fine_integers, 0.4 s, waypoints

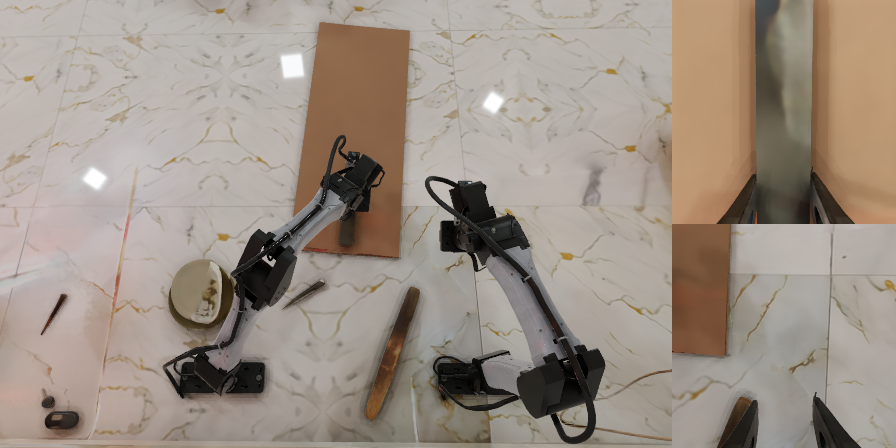R 300 -235 173, 32 0 -95, 0 -100 0, 37. L 455 -2 27, 37 -4 -93, -10 -100 1, 35. Camera -8 6 1112, 34 3 -94, 0 -100 -3
29951,-23453,17294,-30982,34,-5115,3691,45484,-246,2728,30561,-1493,5945,3458

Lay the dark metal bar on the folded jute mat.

29953,-23434,17296,-30972,32,-5111,3830,45723,320,2761,30677,-1397,6117,0
